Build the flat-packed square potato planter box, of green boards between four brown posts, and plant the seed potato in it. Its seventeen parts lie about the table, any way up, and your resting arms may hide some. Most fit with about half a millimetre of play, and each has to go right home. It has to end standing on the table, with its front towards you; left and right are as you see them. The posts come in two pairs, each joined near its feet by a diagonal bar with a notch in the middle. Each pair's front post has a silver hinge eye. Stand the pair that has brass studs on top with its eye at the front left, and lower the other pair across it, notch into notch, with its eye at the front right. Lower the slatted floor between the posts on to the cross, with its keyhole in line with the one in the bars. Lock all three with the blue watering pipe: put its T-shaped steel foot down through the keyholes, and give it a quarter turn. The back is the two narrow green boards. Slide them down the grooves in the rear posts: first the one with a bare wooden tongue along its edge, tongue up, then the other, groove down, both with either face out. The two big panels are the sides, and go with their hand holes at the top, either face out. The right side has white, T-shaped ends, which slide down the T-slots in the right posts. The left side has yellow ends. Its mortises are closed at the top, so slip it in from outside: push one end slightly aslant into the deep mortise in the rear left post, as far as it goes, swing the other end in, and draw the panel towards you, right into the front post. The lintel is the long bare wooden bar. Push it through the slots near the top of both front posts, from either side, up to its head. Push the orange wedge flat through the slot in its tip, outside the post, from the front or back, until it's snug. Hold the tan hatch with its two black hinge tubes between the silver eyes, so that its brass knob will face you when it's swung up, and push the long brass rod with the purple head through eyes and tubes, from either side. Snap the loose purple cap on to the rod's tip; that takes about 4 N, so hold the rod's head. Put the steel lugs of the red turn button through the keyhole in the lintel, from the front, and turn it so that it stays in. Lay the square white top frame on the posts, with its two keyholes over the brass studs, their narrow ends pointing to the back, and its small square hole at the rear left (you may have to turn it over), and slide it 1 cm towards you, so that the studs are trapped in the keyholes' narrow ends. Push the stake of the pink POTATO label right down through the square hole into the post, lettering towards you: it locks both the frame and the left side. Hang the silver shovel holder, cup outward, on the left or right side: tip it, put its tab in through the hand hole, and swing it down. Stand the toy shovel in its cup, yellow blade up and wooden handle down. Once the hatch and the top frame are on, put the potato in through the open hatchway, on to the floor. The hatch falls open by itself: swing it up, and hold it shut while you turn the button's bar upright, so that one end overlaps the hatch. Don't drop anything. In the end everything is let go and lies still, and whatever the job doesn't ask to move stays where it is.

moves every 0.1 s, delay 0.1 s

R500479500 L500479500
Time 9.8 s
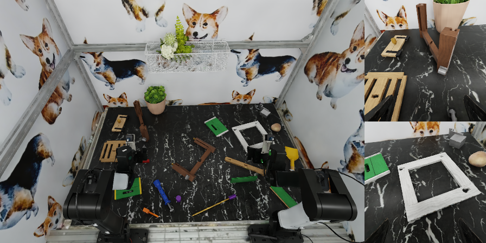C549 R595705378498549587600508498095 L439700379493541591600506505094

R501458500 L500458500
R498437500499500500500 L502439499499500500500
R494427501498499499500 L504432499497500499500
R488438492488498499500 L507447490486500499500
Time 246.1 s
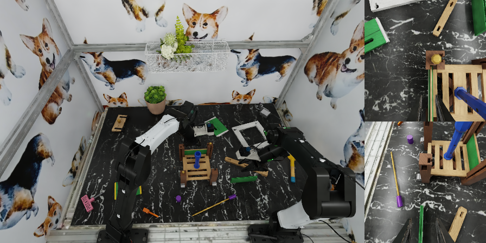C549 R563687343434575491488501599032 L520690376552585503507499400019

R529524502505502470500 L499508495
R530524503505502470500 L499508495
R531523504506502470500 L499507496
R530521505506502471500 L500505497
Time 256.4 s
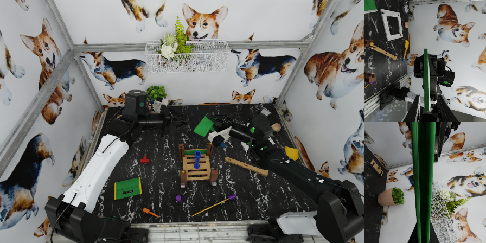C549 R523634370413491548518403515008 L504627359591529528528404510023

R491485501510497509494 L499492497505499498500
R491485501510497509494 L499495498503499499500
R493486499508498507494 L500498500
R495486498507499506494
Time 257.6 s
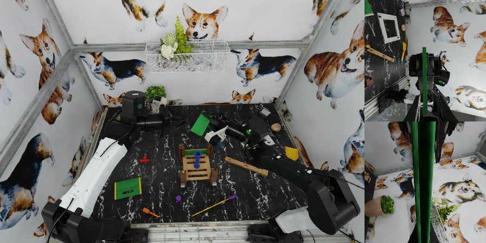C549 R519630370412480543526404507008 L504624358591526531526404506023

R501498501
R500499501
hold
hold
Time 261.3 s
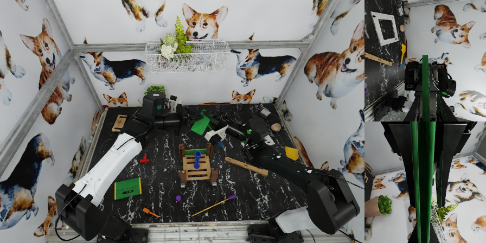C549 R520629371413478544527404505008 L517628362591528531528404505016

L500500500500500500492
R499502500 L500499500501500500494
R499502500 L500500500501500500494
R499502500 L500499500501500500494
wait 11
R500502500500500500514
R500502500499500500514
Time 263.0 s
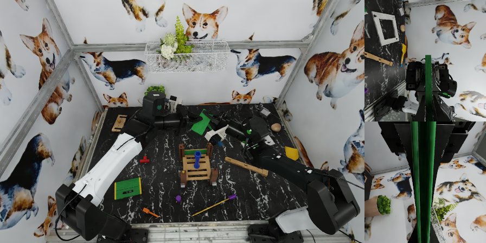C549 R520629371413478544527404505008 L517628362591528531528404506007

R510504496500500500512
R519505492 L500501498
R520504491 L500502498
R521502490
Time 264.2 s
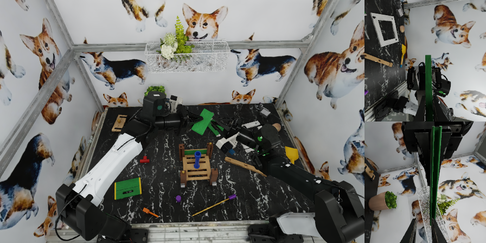C549 R529635366412481543525403507020 L518628362591527532528404504008

R510491493502501503500 L499501498
R507490494502501503500 L499502498
R505490496502501503500 L499502498
R505491498502501502500 L500502498
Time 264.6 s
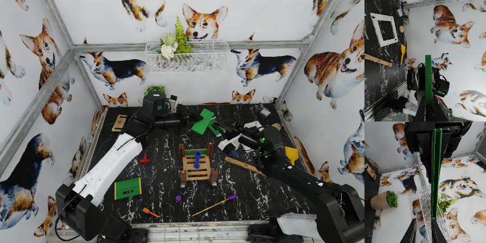C549 R531635365412481543525403507020 L518627362591527532527404504008

R505492498502501502500 L500503499
R505492498502501502500 L500503499
R504493498 L500503500
R503494498 L500503500
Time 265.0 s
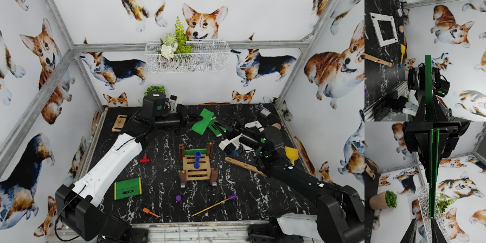C549 R531634364412480543525403507020 L518627361591527532527404504008

R502496499
R501498500
hold
hold
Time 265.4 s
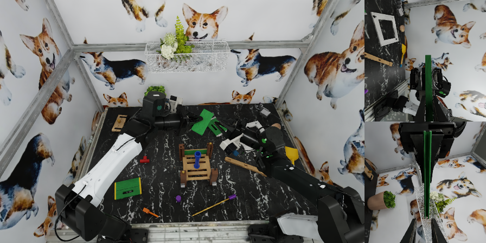C549 R532633364412479543526404506020 L518628361591528531528404505008

hold
hold
L499507503505505503494
L498514506511509506494
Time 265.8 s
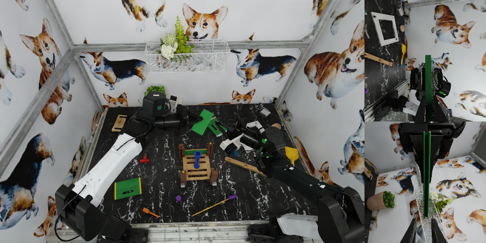C549 R532633364412478543526404505020 L518628361591528531528404504008

R503509498492501503500 L499520508516513509494
R505518495484501506500 L499525511519515511494
R508525492478501508500 L500524510520516511494
R509524492475502510500 L500521508522517511494
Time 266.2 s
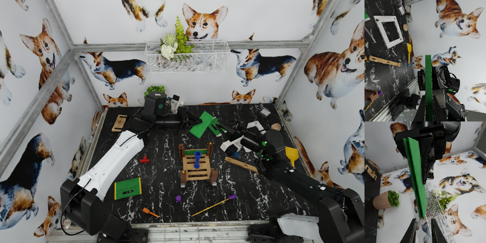C549 R533637363414480546529405513020 L517634363591532525535407490008

R509524493474502510500 L499519507523518510494
R508526494472502511500 L499520507523518510494
R507529494471502510500 L499522508522518510494
R506531494470501510500 L499523508521518511494
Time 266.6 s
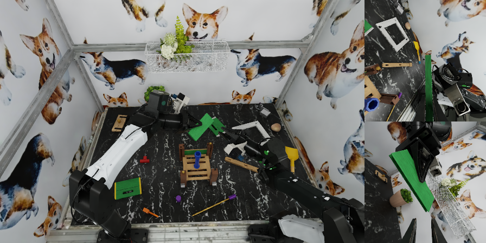C549 R537644360417483553538414533020 L518640365591537517541415466008

R507531493470501510500 L498523507521518511494
R507532493470501510500 L497524507521518511494
R507533492470501510500 L496525506521518511494
R507534493470501510500 L497526507521518511494
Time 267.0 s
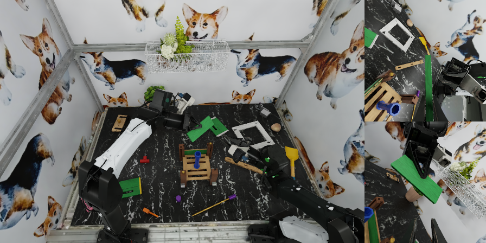C549 R540652357419490558547430553020 L518646367589545511542429443008

R507534493469501510500 L497527507520518511494
R508534493469502510500 L497527507520518511494
R508534492469501510500 L497528507520517512494
R508535491470501510500 L497529507520517512494
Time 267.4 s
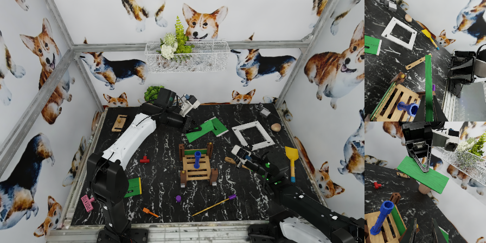C549 R542661354421498561554451568020 L518652369586551505536446424008

R508536491469501510500 L497529507520517512494
R507536490469501510500 L498529507520518512494
R507534490470500510500 L498529507520518513494
R507534489470500510500 L498530507520518513494
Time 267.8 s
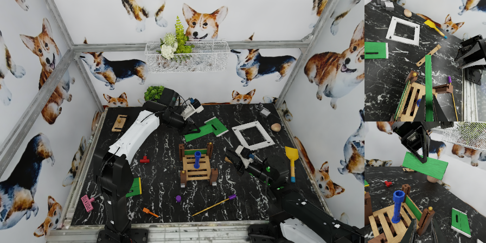C549 R546670351423508563560477576020 L518658371581559503528466410008

R503526491477499507500 L498530507519517513494
R499516492485498504500 L499530506519518513494
R497508494492497502500 L499532505516515511494
R497505495495497501500 L499532505513513510494
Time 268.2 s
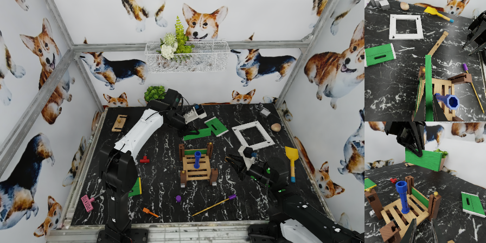C549 R548676350424515563564496577020 L517665373574567503516487402008

R497504496497496500500 L498529503510510508494
R497503496498496500500 L499530503506507505494
R497502497498497500500 L500529502502504504494
R498501498 L501526502500502503494
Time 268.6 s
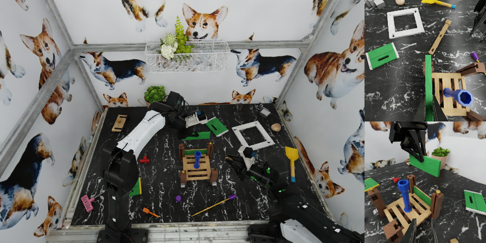C549 R548677349423516562562499578020 L517671374570571504507498400008

L501521502
L502521501
R499498501 L501522500
R500498501 L502520500
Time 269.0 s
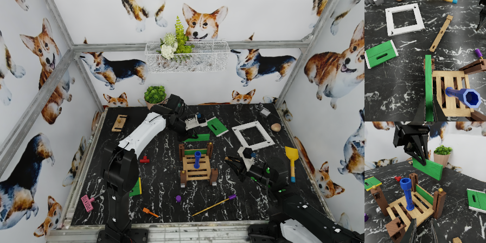C549 R547678348422517560561500579020 L516674374570572504507499400008

R500497501 L502517500
R500497502 L502514500
R500497501 L501512500
R500497501 L501512500
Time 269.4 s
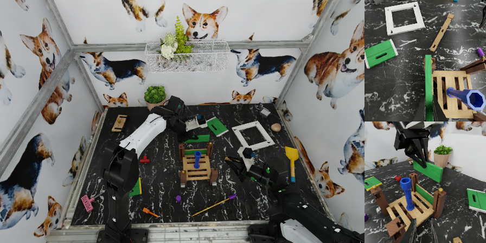C549 R547678348422518560561500579020 L517676374570572505507500400008

R500497501 L500512499
R500497501 L500512499
R500497502 L500510499
R501498501 L500505499
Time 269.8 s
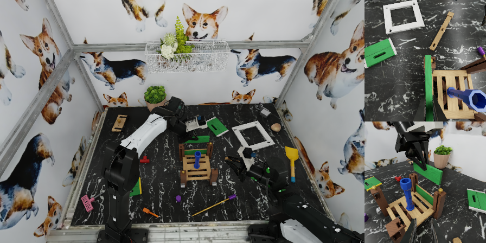C549 R547678348422517560561500579020 L517678374569572504506499400008

hold
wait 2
L500502500500500499494
L500505500499500498494
L500504500
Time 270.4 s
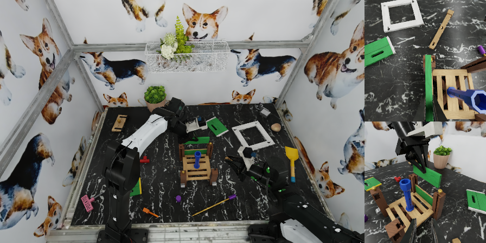C549 R547677349422517560561500579020 L517680374569573503506498400008

L501503500
L502503501500501496494
L501504500499501497494
L501501500499501497494
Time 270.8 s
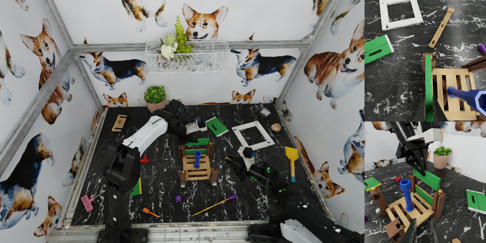C549 R547677349422517560561499579020 L517682374568573502506498400008

L503497500500501497494
L503497500499501497494
L503497499499501497494
L502498499
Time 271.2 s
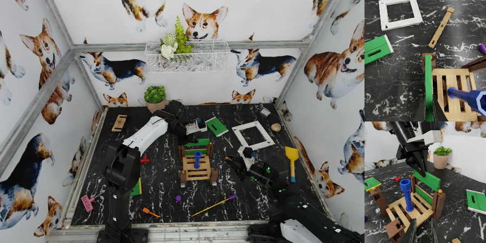C549 R547677349422517561561499579020 L517683374569572502505498400008

L501498500
hold
hold
hold
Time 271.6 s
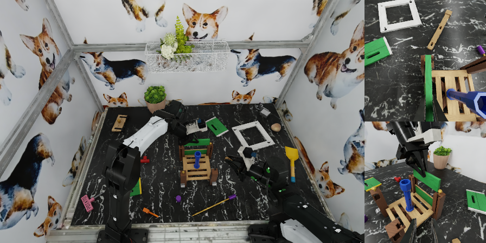C549 R547677349422517561561499579020 L517682373570571501505497400008

L498500502
L497500503
L497499503
L498498503
L498497503
L498497502
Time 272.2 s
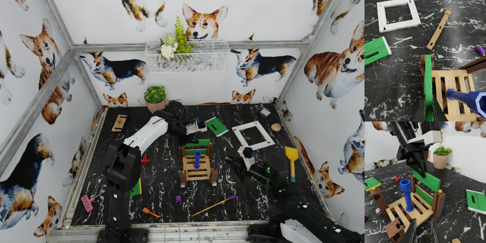C549 R547677349422517561561499579020 L517683374571571500504496400008

L498496502
L498497502
L498496502
L498497502
L498497501
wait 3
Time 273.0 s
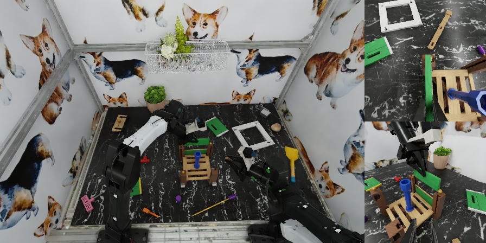C549 R547677349422517561561499579020 L517682374571571501504497400008

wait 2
L501498500501499500494
L503497499
L503497499
L502497499
L502498499
L502498499
L502498499
L502498499
L502498499
L501498499
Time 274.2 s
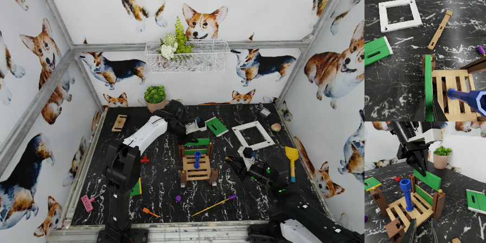C549 R547677349422517560561499579020 L517682374571571501505496400008

L500498499
L500498499
L500498499
hold
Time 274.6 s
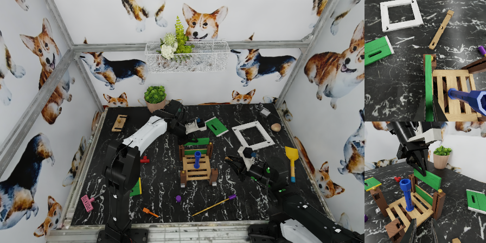C549 R547677349422517560561499579020 L517682374571571502506497400008

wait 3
L501501498
L502501497
L502501498
hold
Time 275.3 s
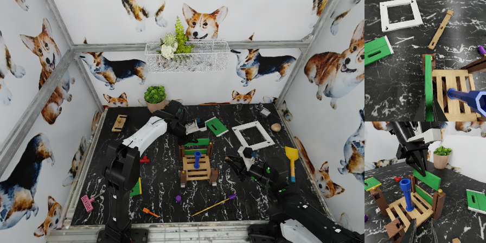C549 R547677349422517560561499579020 L517682374570571502506497400008

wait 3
L499501501
L499503502
L498506502
L498508502
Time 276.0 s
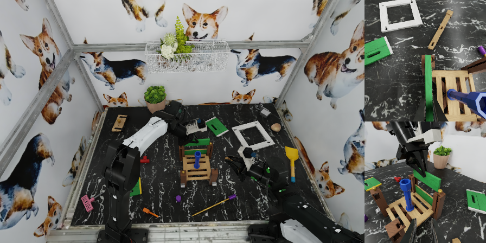C549 R547677349422517560561499579020 L517683374571571502506497400008

L499507501
L499505500
L499505500
L499505500
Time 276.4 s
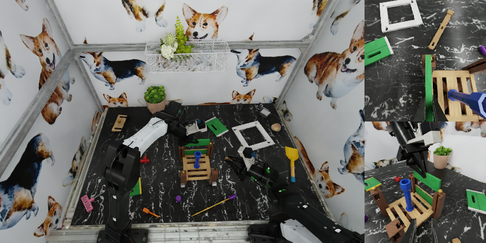C549 R547677349422517560561499579020 L517683374571571503506498400008

L500505500
L500505500
L499504500
L499504500
L500504500
L500504499
L500504500
L500504500
L500504500
L499503500
L499502500
L499501501
L500501501
L500501500
L501501498
L499501499
L497501499
L497501501
L497501502
L498503501
L499505500
L499505500
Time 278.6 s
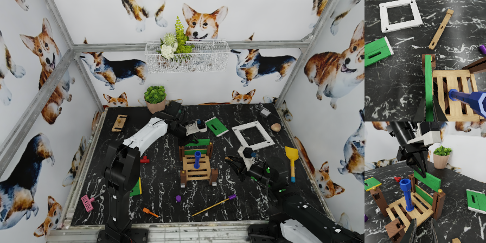C549 R547677349422517560561499579020 L517683374571570503505499400008

L499505500
L499505500
L499505500
L499505500
L499505500
L499504500
L499504500
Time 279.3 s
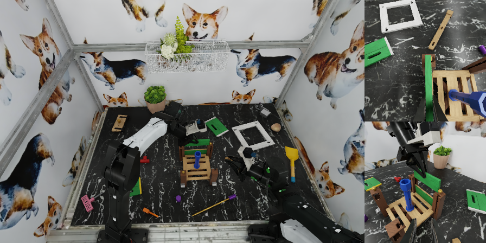C549 R547677349422517560561499579020 L517683374571570502505499400008

L499504500
L499504500
L499504500
L499504500
L499504500
L499503500
L499503500
L499503500
L499503500
L499503500
L499503500
L500499499
L500495499
L499495500
L499495501
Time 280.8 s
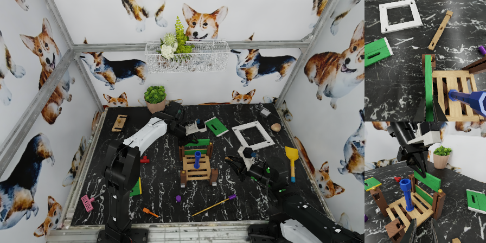C549 R547677349422517560561499579020 L517684374572570502505498400008

L499495501
L500495500
L499495501
L500495501
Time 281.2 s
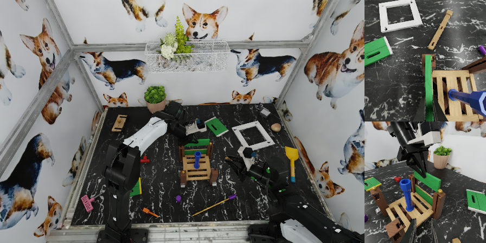C549 R547677349422517560561499579020 L517685374570571501505497400008

L502488501
L503484499503501497494
L503484500502501497494
L503485500502501497494
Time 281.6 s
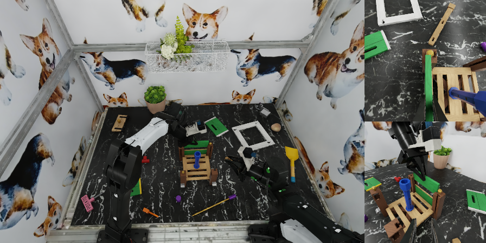C549 R547677349422517560561499579020 L516687374568573501506496400008

L503486500502501497494
L504487500503502497494
L504487500503501496494
L504488500503501496494
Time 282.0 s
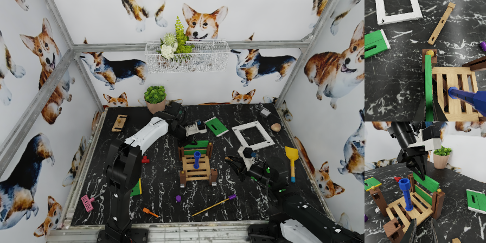C549 R547677349422517560561499579020 L516686374568574501507495400008

L503496501503501496494
L503503501503501496494
L502509501503502496494
L503513501503502496494
L501517500501501497494
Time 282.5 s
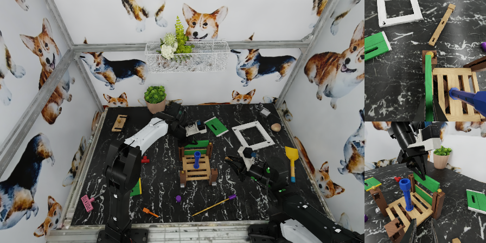C549 R547677349422517560561499579020 L517686374569572502506497400008

L500517500
L499518500
L498519500
L498522500
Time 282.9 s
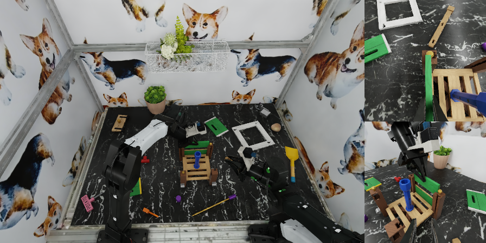C549 R547677349422517560561499579020 L517687374571570502505498400008

L498524500500500500494
L498524500
L497522500
L497518500
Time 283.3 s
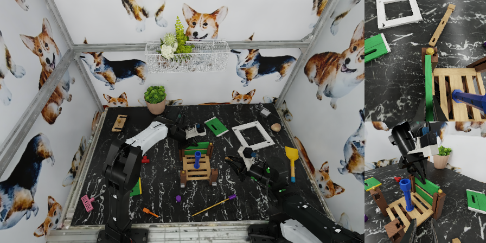C549 R547677349422517560561499579020 L517690374572570503505499400008

L497516500
L497516500
L497516500
L497516500
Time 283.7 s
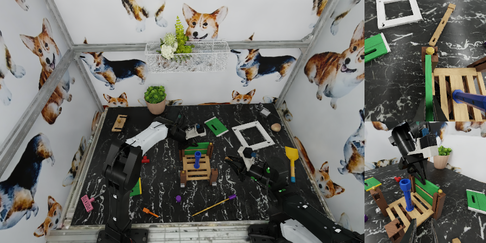C549 R547677349422517560561499579020 L517691374572570503505500400008

L497514500
L498512500
L498510500
L498509500
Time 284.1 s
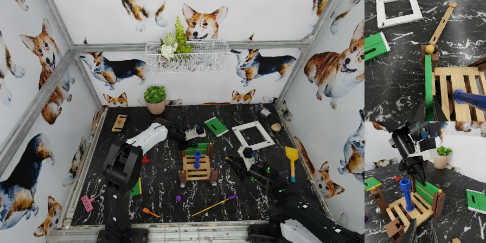C549 R547677349422517560561499579020 L517692374572569503505500400008

L498508500
L498506499
L499502499
hold
